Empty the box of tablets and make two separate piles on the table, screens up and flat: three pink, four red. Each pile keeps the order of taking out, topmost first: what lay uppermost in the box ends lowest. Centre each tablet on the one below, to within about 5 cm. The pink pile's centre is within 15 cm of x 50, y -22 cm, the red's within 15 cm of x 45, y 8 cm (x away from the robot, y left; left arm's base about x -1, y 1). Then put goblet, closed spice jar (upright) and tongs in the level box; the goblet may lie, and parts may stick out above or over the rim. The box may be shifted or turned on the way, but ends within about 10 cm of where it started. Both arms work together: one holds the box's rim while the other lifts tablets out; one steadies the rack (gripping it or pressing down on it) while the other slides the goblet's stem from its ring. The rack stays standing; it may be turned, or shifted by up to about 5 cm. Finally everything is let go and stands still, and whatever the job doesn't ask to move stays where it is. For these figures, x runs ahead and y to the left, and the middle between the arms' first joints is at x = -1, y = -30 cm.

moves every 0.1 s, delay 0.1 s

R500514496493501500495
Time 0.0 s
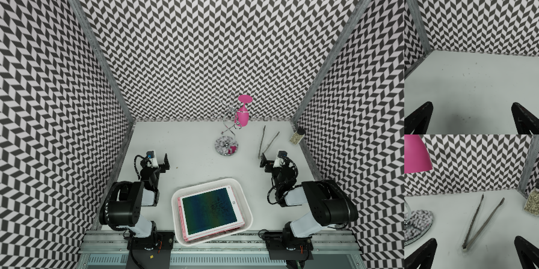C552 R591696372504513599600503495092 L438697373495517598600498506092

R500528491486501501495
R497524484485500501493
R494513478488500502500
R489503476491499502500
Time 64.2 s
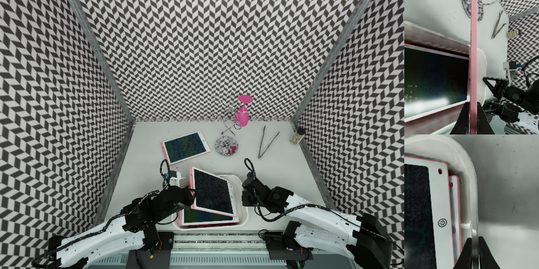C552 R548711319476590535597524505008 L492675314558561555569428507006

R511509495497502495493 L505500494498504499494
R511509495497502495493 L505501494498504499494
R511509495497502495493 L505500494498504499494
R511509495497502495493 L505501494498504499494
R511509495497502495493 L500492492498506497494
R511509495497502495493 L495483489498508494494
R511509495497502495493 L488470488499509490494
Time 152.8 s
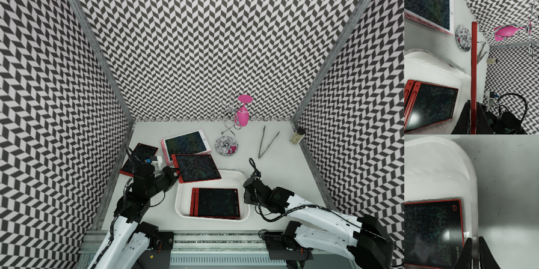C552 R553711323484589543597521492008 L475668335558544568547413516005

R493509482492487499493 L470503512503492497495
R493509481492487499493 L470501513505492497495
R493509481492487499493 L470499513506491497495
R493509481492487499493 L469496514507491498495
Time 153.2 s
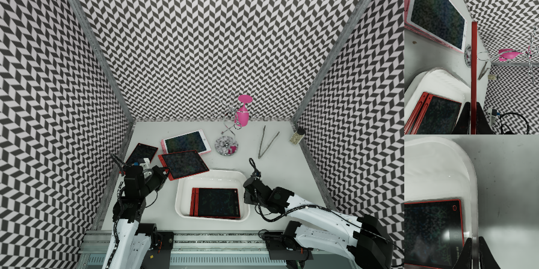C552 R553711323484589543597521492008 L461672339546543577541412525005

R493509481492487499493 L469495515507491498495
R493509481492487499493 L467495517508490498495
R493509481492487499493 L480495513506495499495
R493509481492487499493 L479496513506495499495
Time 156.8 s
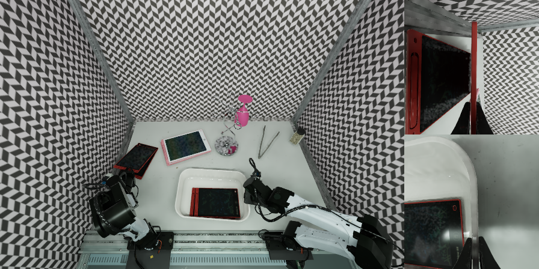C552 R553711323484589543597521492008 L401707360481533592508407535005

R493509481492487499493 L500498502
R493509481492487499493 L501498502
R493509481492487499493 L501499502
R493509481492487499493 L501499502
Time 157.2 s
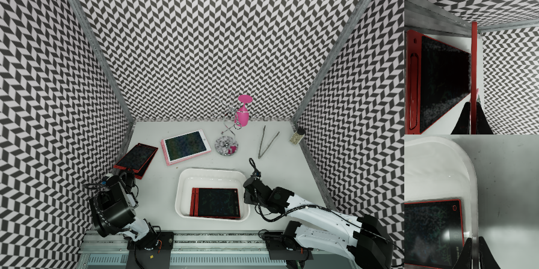C552 R553711323484589543597521492008 L401707360481533592508407535005

R493509481492487499493 L501499502
R493509481492487499493 L501498501
R493509481492487499493 L500498501
R493509481492487499493
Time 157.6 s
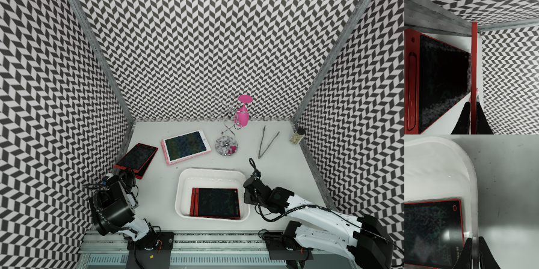C552 R553711323484589543597521492008 L401707360481532593508406534005

R493509481492487499493
R493509481492487499493
R493509481492487499493
R493509481492487499493 L500504502496500501514
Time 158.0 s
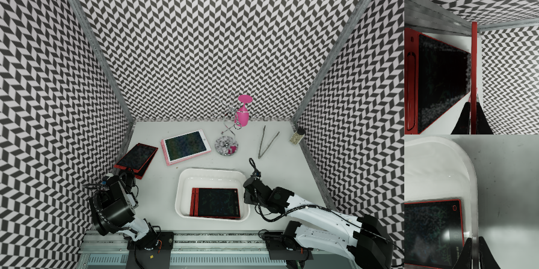C552 R553711323484589543597521492008 L401707360482532593508406534005

R493509481492487499493 L500508503492500502509
R493509481492487499493 L500512503488500503521
R493509481492487499493 L500515502486499504512
R493509481492487499493 L502517502484499504521
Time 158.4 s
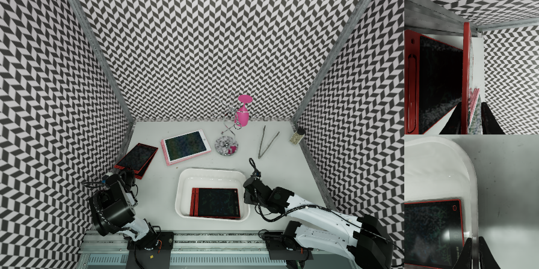C552 R553711323484589543597521492008 L401708361482534592508407536020

R493509481492487499493 L502520501483499504514
R493509481492487499493 L502521499482499504521
R493509481492487499493 L501521498482499505514
R493509481492487499493 L499517487485499504512
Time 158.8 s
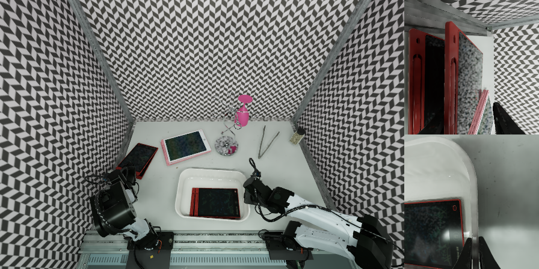C552 R553711323484589543597521492008 L401711363481545587512413547051

R493509481492487499493 L496512477487499504505
R493509481492487499493 L494497470490499503513
R493509481492487499493 L494486466492499502510
R493509481492487499493 L499470470492501500527
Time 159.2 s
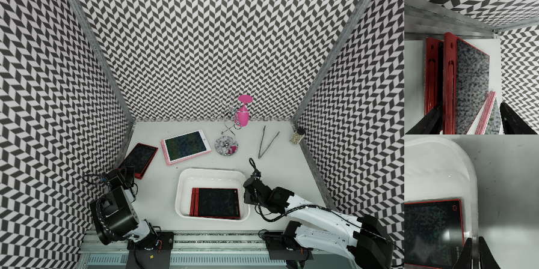C552 R553711323484589543597521492008 L398709359477549584514416553067

R493509481492487499493 L505461476492503498522
R493509481492487499493 L521466492487509497511
R493509481492487499493 L536479504483515496500
R493509481492487499493 L549503507478519495500
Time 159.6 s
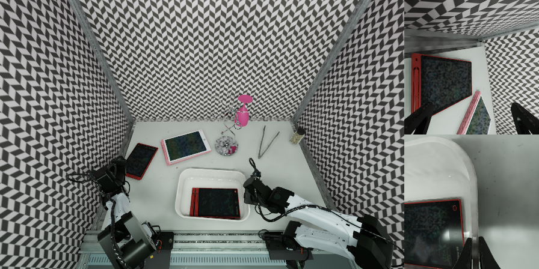C552 R553711323484589543597521492008 L397689356476545586520416550090

R493509481492487499493 L555518504476520495500
R493509481492487499493 L544523497478516497500
R493509481492487499493 L541522496479515499500
R493509481492487499493 L542518496481516501500
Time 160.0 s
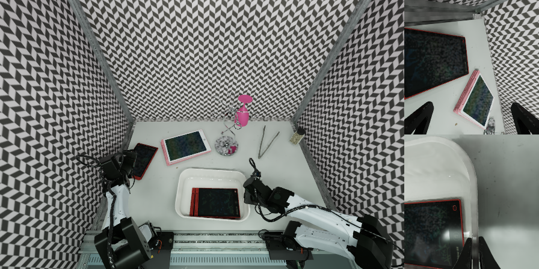C552 R553711323484589543597521492008 L411687361494556582529422555090

R493509481492487499493 L536515496483514502500
R493509481492487499493 L537514494484515503500
R493509481492487499493 L539514492483516504500
R493509481492487499493 L534514491485514504500
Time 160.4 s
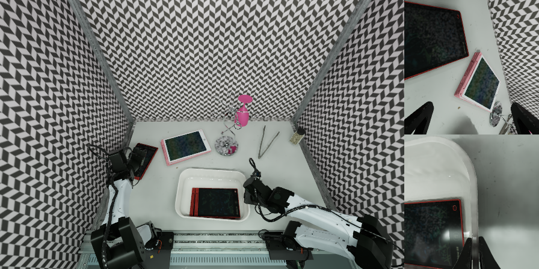C552 R553711323484589543597521492008 L423688363506564577540428557090

R493509481492487499493 L535513489485515505500
R493509481492487499493 L537514486484516506500
R493509481492487499493 L532513487485514506500
R493509481492487499493 L534513484485516507500
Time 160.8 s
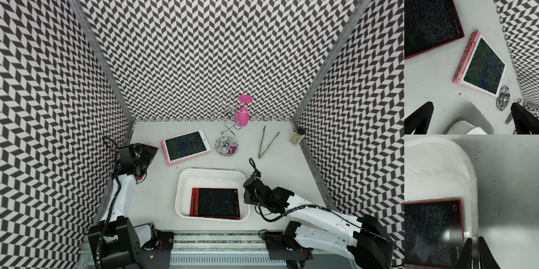C552 R553711323484589543597521492008 L435688364517570570551434554090

R493509481492487499493 L535514481485517508500
R493509481492487499493 L529514482486514507500
R493509481492487499493 L530514479486516508500
R493509481492487499493 L532514477485517509500
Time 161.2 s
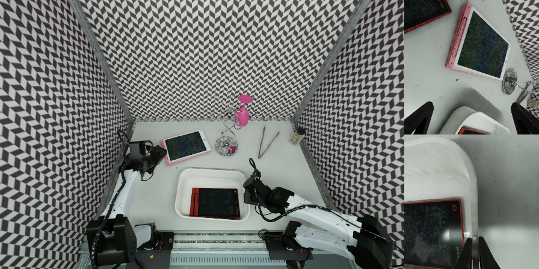C552 R553711323484589543597521492008 L446689363525575561563439549090

R493509481492487499493 L526512478487515508500
R493509481492487499493 L528512476487516509500
R493509481492487499493 L529513472486518510500
R493509481492487499493 L523513475487515509500
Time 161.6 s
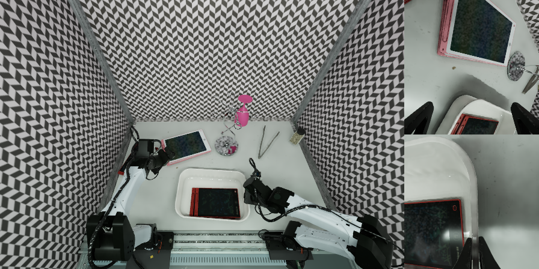C552 R553711323484589543597521492008 L456690360530580552573446542090

R493509481492487499493 L525513472487517510500
R493509481492487499493 L525513469487518511500
R493509481492487499493 L532513464486522512500
R493509481492487499493 L533513461486524513500
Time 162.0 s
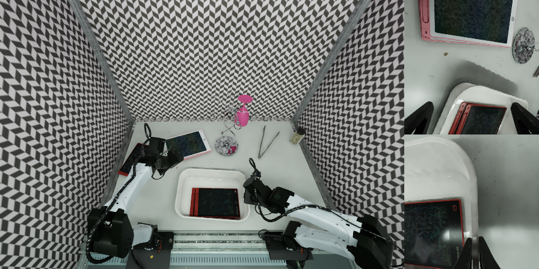C552 R553711323484589543597521492008 L467691356534585541583452530090

R493509481492487499493 L528514458486524514500
R493509481492487499493 L524514457487524515500
R493509481492487499493 L521514455487524516500
R493509481492487499493 L519514454488524516500
